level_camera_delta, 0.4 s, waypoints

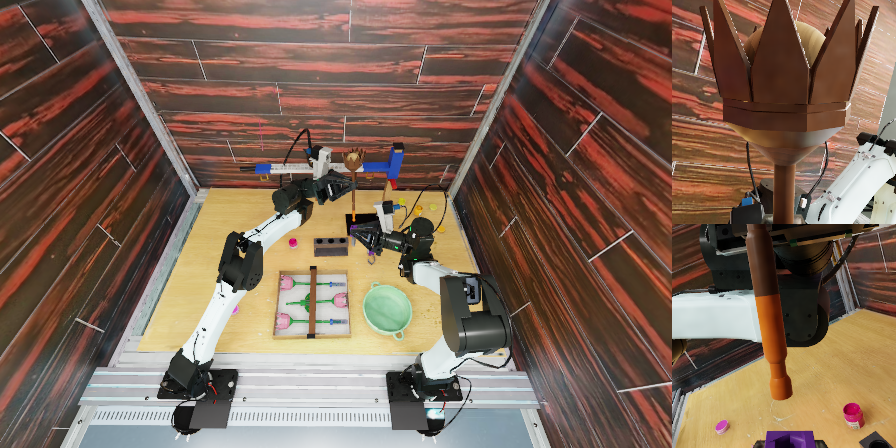R 70 614 472, -95 -2 30, 27 36 89, 20. L 54 474 515, 85 -41 -32, -44 -22 -87, 7. Camera 859, 2 78 63, 100 -2 0

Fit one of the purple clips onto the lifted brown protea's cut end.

R500492500504500500480 L500500500500500500493
